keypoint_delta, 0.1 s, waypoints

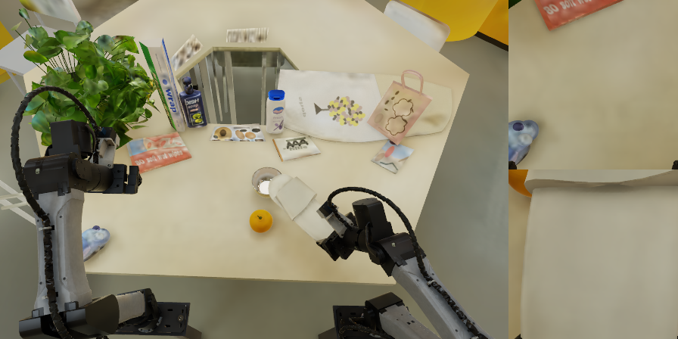R 206 820 307, -41 81 43, 71 -1 70, 82. L -335 637 376, 1 89 46, 100 0 -3, 93. Camera 945, -1 84 54, 100 1 0

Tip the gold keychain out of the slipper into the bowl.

R489492506515509494510512482 L500500500
